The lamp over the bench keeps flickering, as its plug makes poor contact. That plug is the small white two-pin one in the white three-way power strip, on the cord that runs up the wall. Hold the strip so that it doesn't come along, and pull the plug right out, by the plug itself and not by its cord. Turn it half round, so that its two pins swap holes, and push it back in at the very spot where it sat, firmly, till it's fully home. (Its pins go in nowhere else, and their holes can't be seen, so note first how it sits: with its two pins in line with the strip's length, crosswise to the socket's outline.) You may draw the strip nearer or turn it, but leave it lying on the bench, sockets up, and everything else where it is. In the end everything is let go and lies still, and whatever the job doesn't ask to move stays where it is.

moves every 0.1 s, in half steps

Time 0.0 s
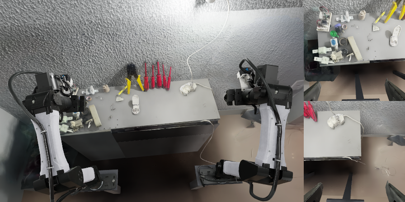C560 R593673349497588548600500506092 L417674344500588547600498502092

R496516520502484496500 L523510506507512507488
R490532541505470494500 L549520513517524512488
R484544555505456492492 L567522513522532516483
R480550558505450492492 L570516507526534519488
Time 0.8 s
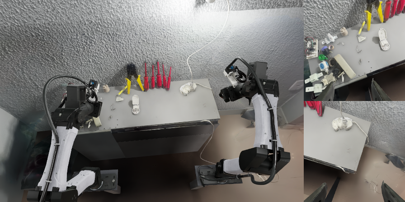C560 R592685364488586550592491538079 L436683351507577563596513474051

R470548557507440493493 L563520511526536525482
R470548557507440495495 L563520511526536525488
R468548559507440495494 L563520511526536525483
R467546561509440495500 L561520510528534525488
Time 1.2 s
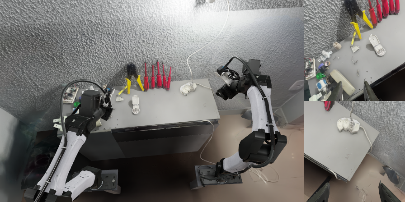C560 R590696375478586545576487563070 L450688354514567573585529457026

R467538563513440493494 L563520511528536525482
R467528567517440494495 L563520511528536525488
R466520573519440494493 L565520511527536527483
R466520573519440494495 L565522511525536527488
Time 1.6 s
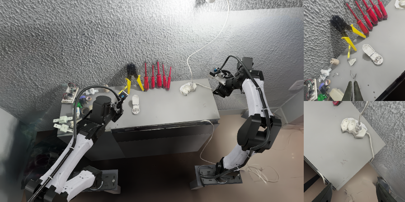C560 R588704382470587540560484579063 L460692357522558579574542448001

R466522573519440494494 L567526513525536527500
R466524573519438494500 L567532515523536527500
R464524573519438496494 L569534513523538529500
R465528569517440496495 L571532513525538529500
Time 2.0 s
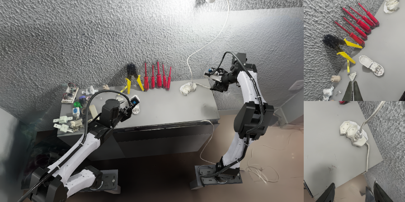C560 R586712395463587534532478592054 L472697361533548582557559443000

R463532565517440496493 L573532512525540529500
R461534562517440496495 L573534510525540529500
R460532556517444496494 L572532508523540527500
R461530550516448498495 L568530503520538522500
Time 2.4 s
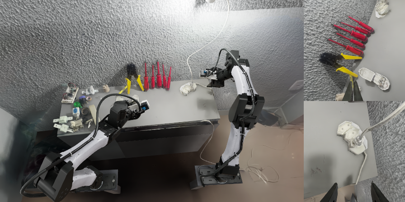C560 R583720404459587526506474596046 L483702365541541582539573444000

R464522540514456499500 L558524500516534520500
R471508529512468501500 L543514496511526513500
R473506525512474503500 L537510496511522511500
R471504523510476503500 L537506496511520509500
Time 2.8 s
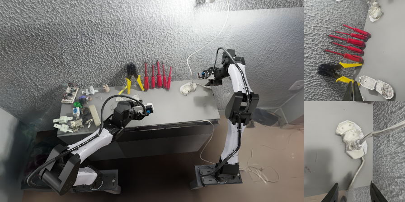C560 R581724407457587523491471595045 L488704366547539579528579445000

R470508521508478503500 L537510496509520509500
R470512519508480503500 L533510495507518507500
R472510517506482505500 L531506495507518507500
R476508518506482505500 L531506495507516507500
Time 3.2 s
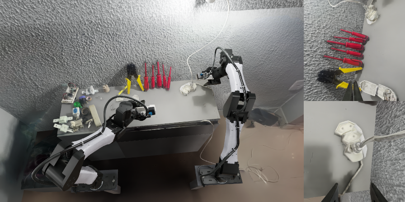C560 R580726409456587521484470594045 L491706367550538578522581446000

R476508518506482505500 L533506495508516505500
R474508515506484505500 L528502497506516505500
R474504513506488505500 L523500494504512502500
R477498510506490505500 L519494496504510500500
